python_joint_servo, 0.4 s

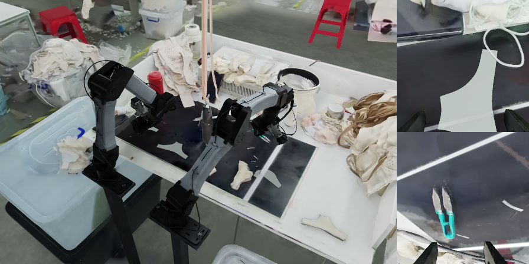R joints -9 147 138 -74 -15 101, 521 -208 56, 16 24 -96, -94 33 -7, 49. L joints -3 104 50 -31 -40 -82, 298 264 15, 10 63 -77, 99 -15 0, 83. Camera -423 -553 944, 60 43 -68, 58 -82 0
right.servo_j([-0.156, 2.562, 2.401, -1.288, -0.262, 1.760])
right.gripper.move(0.049)
left.servo_j([-0.047, 1.809, 0.865, -0.534, -0.692, -1.436])
left.gripper.move(0.083)

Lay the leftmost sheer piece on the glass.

right.gripper.move(0.048)
left.servo_j([-0.049, 1.828, 0.875, -0.538, -0.690, -1.439])
left.gripper.move(0.068)
